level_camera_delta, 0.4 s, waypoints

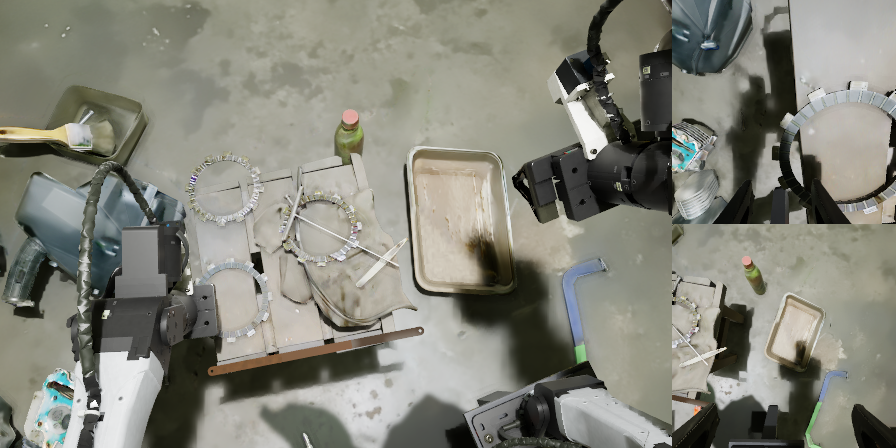R 249 536 222, -17 89 42, 93 -1 37, 93. L -195 738 95, -5 98 20, 99 2 11, 42. Camera 1094, 1 96 28, 100 -1 0

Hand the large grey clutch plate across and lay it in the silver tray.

L499525505502500500499
